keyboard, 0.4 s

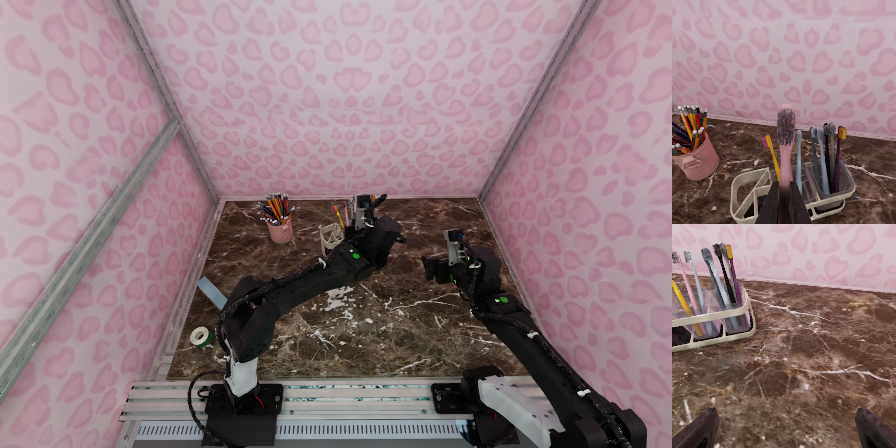R 293 685 440, -18 48 86, 98 0 20, 92. L 53 606 526, -18 22 96, 98 2 18, 7. Camera 889, -1 77 63, 100 1 0

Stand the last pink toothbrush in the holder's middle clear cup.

L> a10 f1 w59 i16 x7
